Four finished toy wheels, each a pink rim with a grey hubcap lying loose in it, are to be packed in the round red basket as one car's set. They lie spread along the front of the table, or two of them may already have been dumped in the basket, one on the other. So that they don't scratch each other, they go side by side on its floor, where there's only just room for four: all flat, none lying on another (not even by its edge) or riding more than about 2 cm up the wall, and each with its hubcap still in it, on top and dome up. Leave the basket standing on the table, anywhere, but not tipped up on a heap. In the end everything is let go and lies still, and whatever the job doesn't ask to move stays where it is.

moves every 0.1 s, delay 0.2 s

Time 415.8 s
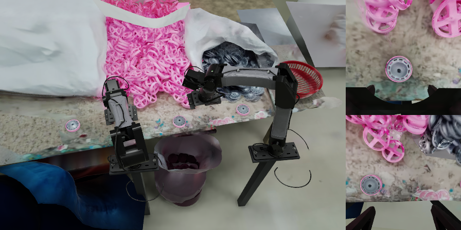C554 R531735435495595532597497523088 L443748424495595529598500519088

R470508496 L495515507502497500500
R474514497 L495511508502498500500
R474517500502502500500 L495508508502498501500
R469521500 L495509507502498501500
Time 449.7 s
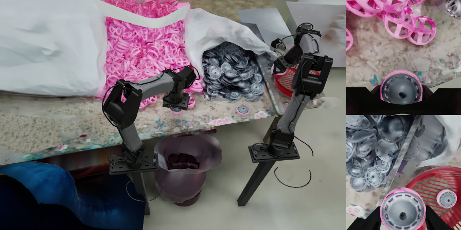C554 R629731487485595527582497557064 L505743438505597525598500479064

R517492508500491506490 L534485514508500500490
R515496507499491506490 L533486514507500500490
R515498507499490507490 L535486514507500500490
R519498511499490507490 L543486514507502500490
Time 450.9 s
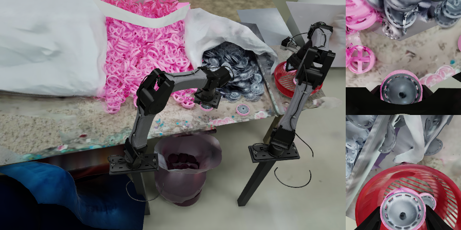C554 R646737496481596519574501567064 L540747444509596526594500466064

R500504509504498506490 L513506514507497499490
R500504509504498505490 L512504513507497499490
R499503508504498505490 L512499513507498499490
R499503507503498506490 L511498512507498499490
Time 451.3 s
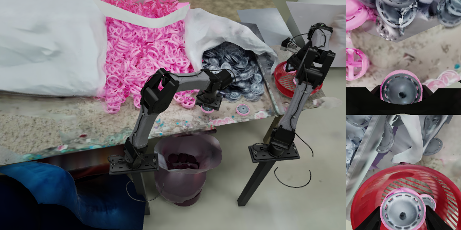C554 R647739497480596520574501567064 L542752445508596525594501466064

R498504505503498506490 L510498512507498499490
R498505505502498506490 L511497512507498499490
R498505505502498506490 L511497512507498499490
R498505504502498506490 L509496511507498499490
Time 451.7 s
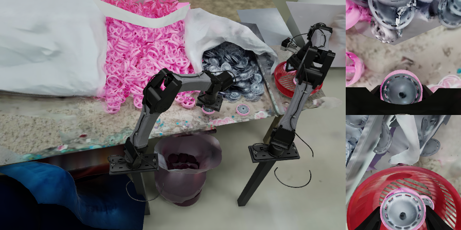C554 R647739498481596521574500567064 L543755446509596525594500466064

R497504504502498506490 L508493510507498499490
R497502504502498506490 L508490510507498499490
R497502503502498506490 L507490509507498499490
R497502503502498506490 L506490509507498500490
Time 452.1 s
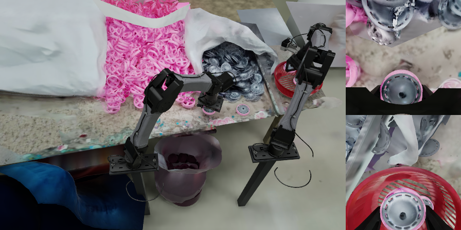C554 R648740499481596521574500567064 L544757447509596525594500466064

R497502503502498506490 L506490509507498500490
R497502503502498506490 L506490508507498500490
R497502503502498506490 L506490508507498500490
R497502502502498506490 L506490508507498500490
R499500502502498504490 L505490509506498500490
R499498502502499502490 L505490509506498500490
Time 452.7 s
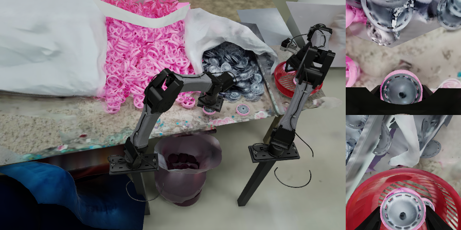C554 R647741499478595521573501568064 L544757447509596525594500466064

R499497502 L505491508506498500490
R499497502 L503493507505498500490
R499497501 L503493506505498500490
R499497501 L503494506505498500490
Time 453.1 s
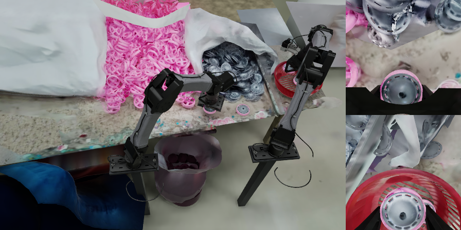C554 R647741499476595522573502568064 L545756447509596527594500466064

R499497501 L503494506504498500490
R499497501 L503494506504498500490
R499497501 L503494506504498500490
R499497501 L503494506504498500490
R499497501 L503494506504498500490
R500498501 L503494506504498500490
R500498501 L503494505504498500490
R501498501 L502496503503499500490
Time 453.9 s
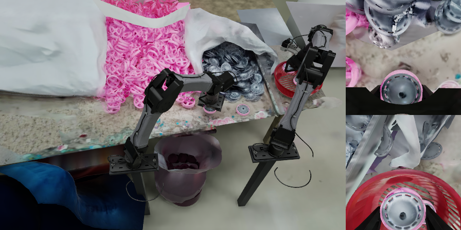C554 R647741499476594522573503569064 L545756448509595528594501467064

R501498501 L501498501
R501498501
R501498501
R501498501
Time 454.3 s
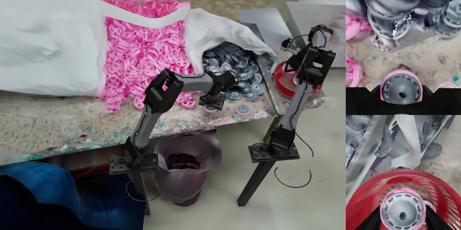C554 R647741499475594522573503569064 L546755449509595531595502468064

R504511500502500501490
R507522499503500502490
R507524498
R505523498
R503520502
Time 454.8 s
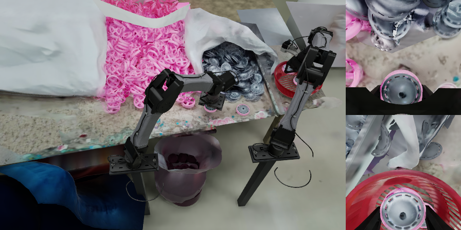C554 R648745499474594524573503569064 L546755449509595531595502468064

R500522501
R500521500
R500520499
R500518499
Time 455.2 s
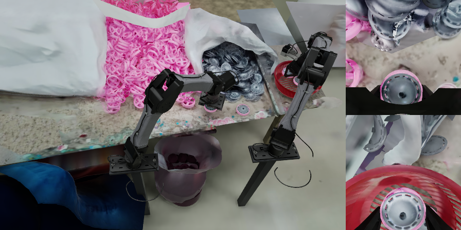C554 R649750499474593525573502569064 L546755449509595531595502468064

R500517498500500502490
R500517497
R500518497
R499517497
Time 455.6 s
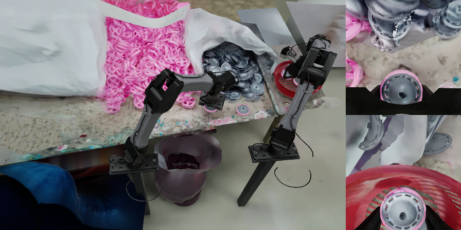C554 R649753499474593526572501569064 L546755449509595531595502468064

R499514497
R498510496
R498508496
R498508495
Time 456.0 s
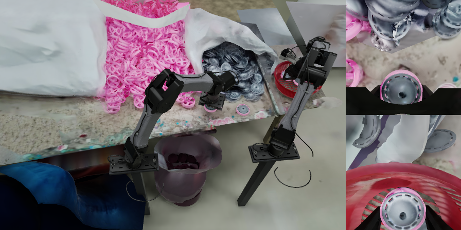C554 R649755500473593527572501569064 L546755449509595531595502468064

R498508495
R498508495
R498508495
R498508495
R498508495
R498508495
R499506497
R499503498
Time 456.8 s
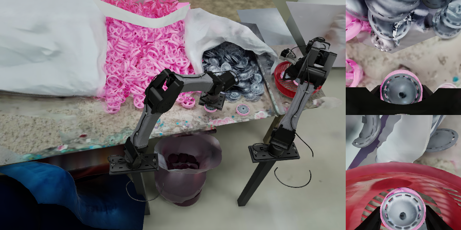C554 R649756499473593527572501569064 L546755449509595531595502468064

hold
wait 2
R502506500500501500490 L501507498
R504512500500502500490 L503514497
R506513501500503500490 L504518495
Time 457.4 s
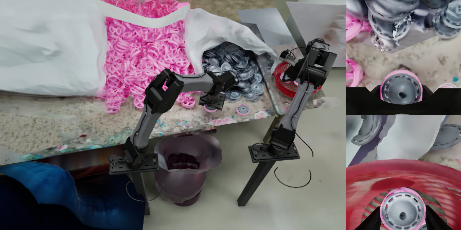C554 R649758499472593526572502569064 L546755449509595531595502468064

R507512501500504500490 L502523493
R506508502500504500490 L497525493498499503490
R503505502500503500490 L494525494498499503490
R502503502500503500516 L493521496498499503490
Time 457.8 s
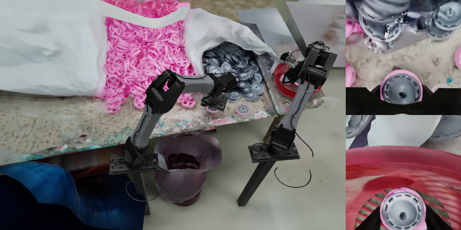C554 R650761498473593526573502568064 L549756448512594533594500467064

R501503501499502500516 L493518497498499503490
R501503501499502500512 L494516497498500503522
R500502500 L493515497498500503522
L492514497498500503515
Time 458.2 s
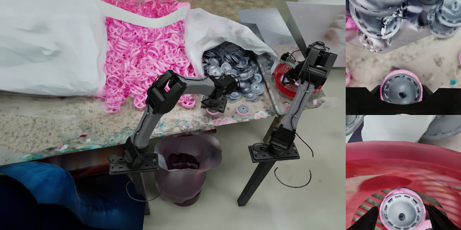C554 R651762499473593527573502568079 L549758448512594533595499468066

L492514496498500504500
L491514496498500504500
L491514496498500504500
R499486498 L491514496498500504500
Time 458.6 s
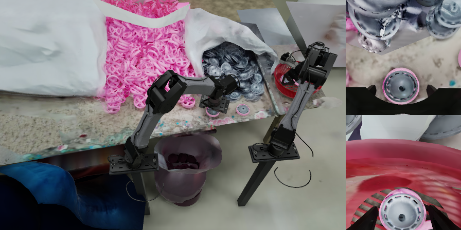C554 R651762499473593527574502568079 L550758448512594533595499468084

R498471495 L491514496498500504500
R499469496 L491514496498500504500
R499446497 L492499496498500503500
R499424500 L495482498
R499430500502501498500 L496479498
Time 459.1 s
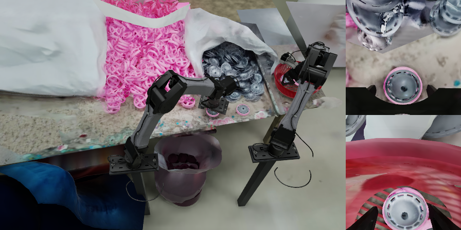C554 R650761498472593525574504567079 L548760447511594532595500468084

R483431489500501497500 L494460499
R466436475497500497500 L492441499500499500500
R457449470495500497500 L483436499501498499500
R452461469496499495500 L474437497501497498500
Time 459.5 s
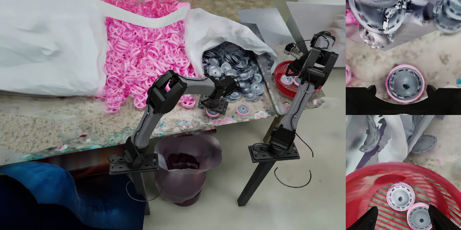C554 R651746499474593527575502566079 L547759447508595531595502468084

R453478466495500495500 L464444495501496499500
R469487473495501495500 L467459497500496500500
R473488478497501494500 L461474495499496501500
R473487480499502493500 L455484493499495502500
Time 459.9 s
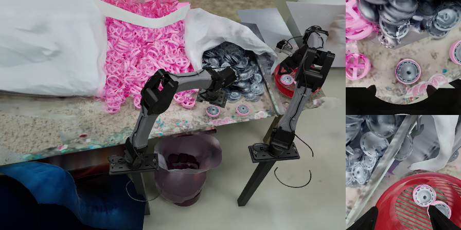C554 R636738491474594522573505568079 L544744447510594533595500470084

R466488476499501493500 L449485492499495501500
R473484484502501493500 L461480496500496499500
R475484487503501493500 L464477498501496498500
R475487485503502493500 L463480496501496498500
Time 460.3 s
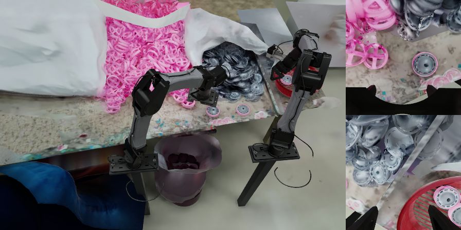C554 R625740484476596514573508568079 L532743445505595531597503475084

R468489481501501492500 L456484494500496499500
R474487485502501493500 L465484495501497499500
R475487486503502493500 L467482496501498498500
R475489483502503493500 L465484495501498498500
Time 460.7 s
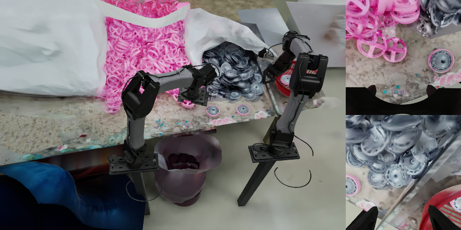C554 R614740478479597511572508569079 L521741445503595531598503480084

R469490480501502493500 L457485494501497498500
R475488486503501494500 L467484495501498498500
R477489485503502494500 L469484494501498497500
R476490483502503493500 L467486493500499498500
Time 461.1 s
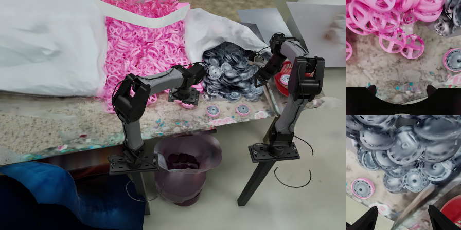C554 R602740472482598508571507570079 L509740444501595532599503486084

R469491479502502493500 L458489491499498498500
R475489485503502494500 L468488492
R478490485503503494500 L470488490499499498500
R477490484503504494500 L468489488499500498500
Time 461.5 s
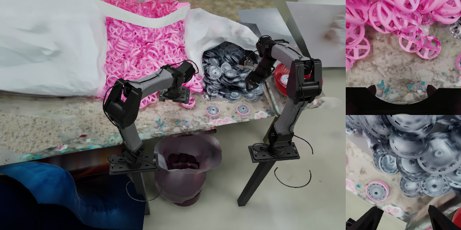C554 R593741467485599505570507571079 L500738445500594533599503491084

R470491480502503494500 L461490487498498498500
R476490483503502495500 L468490488499499497500
R478490483503503495505 L470490488498500497500
R478491481502504494505 L469492486498501498500
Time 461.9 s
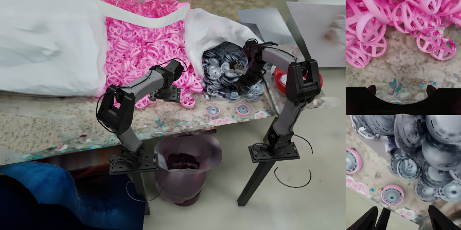C554 R582742461488599503570506572079 L489737444498594534600503496084

R471491478501503494500 L463492486498499498500
R478491481501502495500 L472492486
R480492482501503494500 L472492486498501497500
R478493483500504493500 L471493486498501497500
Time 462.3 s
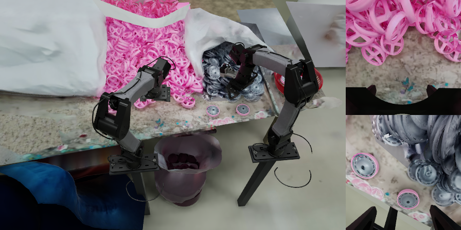C554 R572742456491600502569505572084 L478736444496594535600504501084

R471494480500503493500 L465493485498500497500
R477493486500502494500 L475492485498502497500
R479499489501503494500 L477492485499503497500
R477503492501503494500 L476493486499502497500
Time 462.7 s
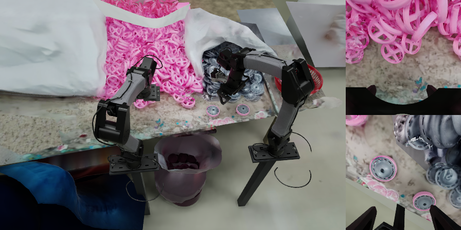C554 R562743449494600499569505572084 L467735443494594534600504507084

R472508491501502494500 L472493486499501497500
R477504494502502495500 L481493487499502497500
R485506503504503497500 L491494488499504497500
R489506510505503499500 L498494489500505496500
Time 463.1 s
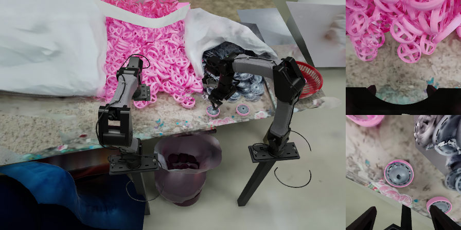C554 R554747444499600495569505572084 L456734442492594533599504511084

R490509513506502499500 L498494490500504496500
R490509512506500499500 L499493490501503496500
R491507511506500499500 L500493490501503496500
R492505510505499499500 L501493490501503496500
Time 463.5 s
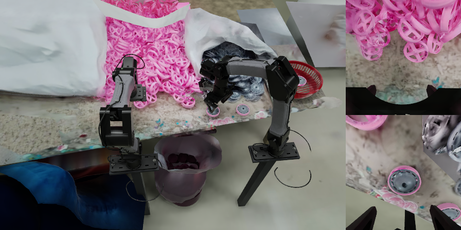C554 R550752444500600494571504570084 L453734441493595532599504510084

R494504509505499499500 L502494490501502496500
R495504508505499499500 L502494491500502496500
R495503508505499499500 L502494491501502496500
R495504507505499498500 L502494491501502496500
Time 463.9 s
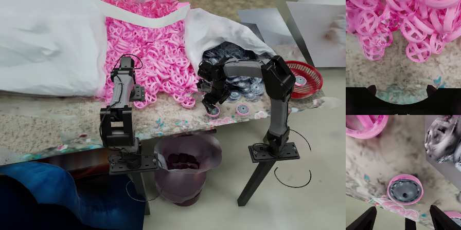C554 R549755445500600494571504570084 L452734441493595532599504510084

R497503505504499498500 L503494491501502496500
R498500504504499498500 L504494491501503496500
R499498504504500498500 L505494492501503496500
R500497504504500498500 L505494492501502496500
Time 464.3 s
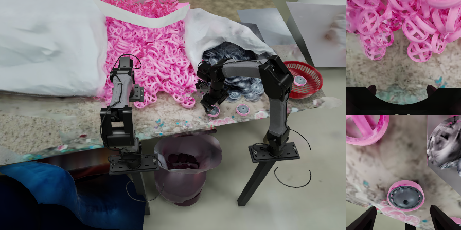C554 R547757446499600495571504570084 L451734441493595532599504510084

R500497504504499498500 L505494492501502496500
R500497504504499498500 L505494492501502496500
R500497503504499498500 L505494492501502496500
R500497503504499498500 L505494492501502496500
R500497503504499498500 L505494492501502496500
R501497503504499498500 L505494493501502497500
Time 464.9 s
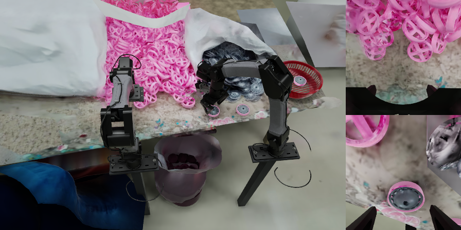C554 R547757446499600495571504570084 L451734441493595532599504510084

R501497503504499497500 L504497495
R501497503504499498500 L503499497
R501497503503500498500 L502500498
R501497503503500498500
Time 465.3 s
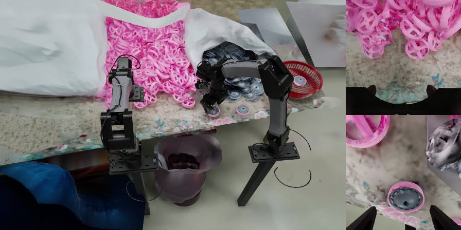C554 R547757446499600496571503570084 L452732439496594533600501509084

R501497503503500498500
R501497503503499498500
R501506503502499499500
R501515503
R502519503501499500500
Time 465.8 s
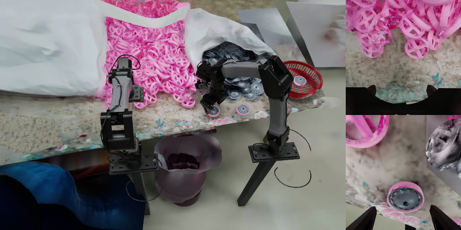C554 R547757446499600496571503570084 L452732439496595532600501509084

R503519503
R501513504
R499508504
R500506504
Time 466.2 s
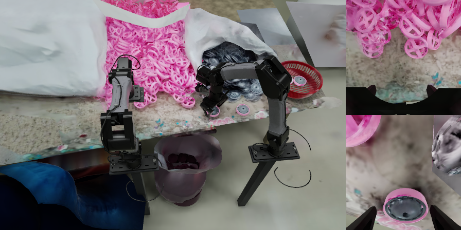C554 R547762446500600496571503570084 L452732439496594533600501508084

R501505503
R502505502
R502505502
R502505502500499500470
R502505502500499500470
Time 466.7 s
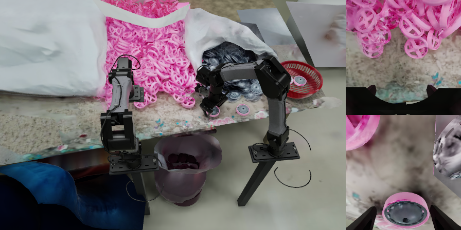C554 R547763446499600496571503570084 L452732439496594533600501508084

R503504501500499499485
R503504500499499499491
R503504500499499499491
R503504500499499499491
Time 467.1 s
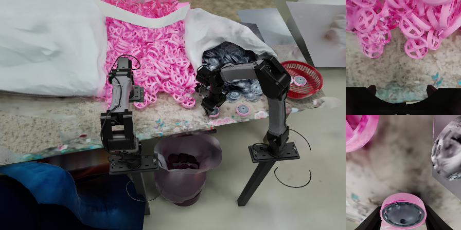C554 R547763447499600497571502570064 L452732439496594533600501508084

R502504501
R502504501
R502488501
R502472501501499499490
R507451502
R513431504502499499490
R532427507502500499490
R551430508502501499490
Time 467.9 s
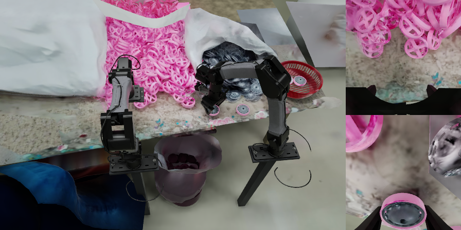C554 R547759447500600496571502570064 L452732439496594533600501508084

R562448506
R560464504500499497490
R554476502500497497490
R540484497500496497490
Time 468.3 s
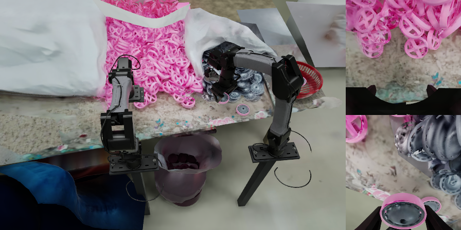C554 R558743453498600498575503566064 L452732439496594533600501508084

R541485498500496497490
R543484500501496498490
R549482502502496498490
R540483500502497498490
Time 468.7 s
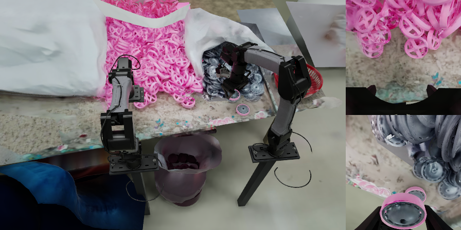C554 R570741455499600496576503565064 L452732439496594533600501508084

R539483499502496498490
R541484499502496498490
R548484500501496498490
R540484498501496498490
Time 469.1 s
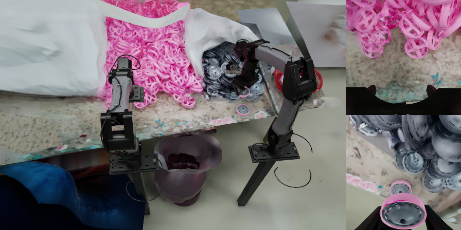C554 R582740458498600497577503564064 L452732439496594533600501508084

R538484498501495498490
R539483498501495498490
R545481500502496498490
R537481499502497498490
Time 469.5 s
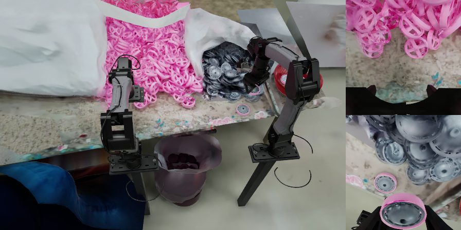C554 R594739461498600497578503562064 L452732439496594533600501508084

R535480501502496498490
R537478503503495498490
R543477506503496498490
R535481503502497498490
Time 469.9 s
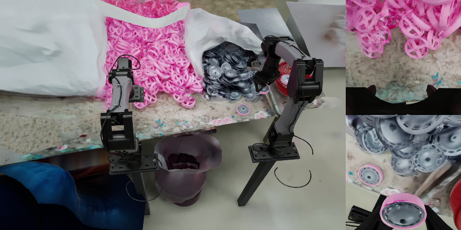C554 R606738463498600496579504561064 L452732439496594533600501508084

R534484502500496498490
R536487502498496498490
R542487504498496498490
R534487501499497498490
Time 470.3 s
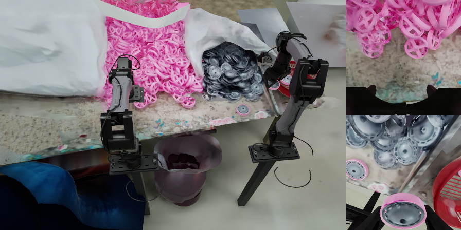C554 R617735466498600500580502560064 L452732439496594533600501508084

R533487501499496498490
R535486501498496498490
R542485504498497498490
R534487500498497498490
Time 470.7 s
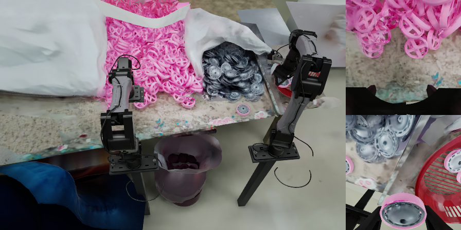C554 R629734469498600500581502559064 L452732439496594533600501508084

R532487498498497499490
R533487499498496499490
R540486502498497499490
R532488499498498499490
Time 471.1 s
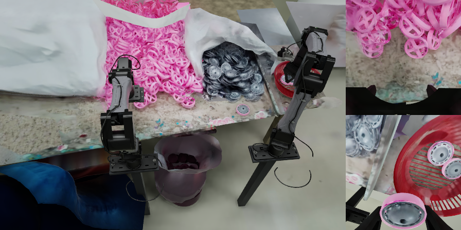C554 R641732472498600500582501558064 L452732439496594533600501508084

R531492499497497499490
R531494500496497499490
R535496503497497499490
R529496499497498499490
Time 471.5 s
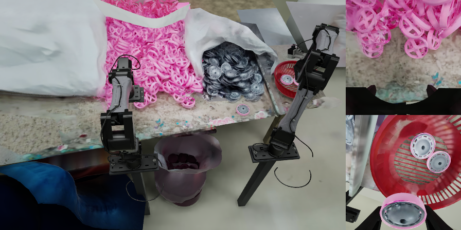C554 R653731475498600501583501556064 L452732439496594533600501508084

R518502497497497500490
R508505498497496500490
R506509499497497500490
R506509502498497499490
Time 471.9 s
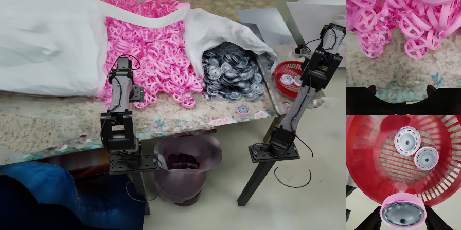C554 R662734478498600501583501556064 L452732439496594533600501508084

R507507503499497498490
R507505503500498498490
R507505502500498498490
R507505502
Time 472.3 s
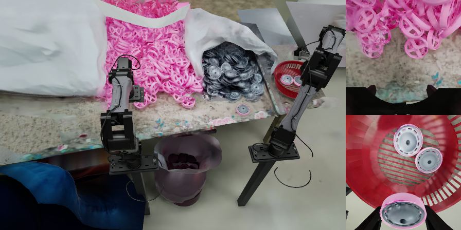C554 R662738478497600498582503557064 L452732439496594533600501508084

R507507501
R507507500
R506505499
R505502497
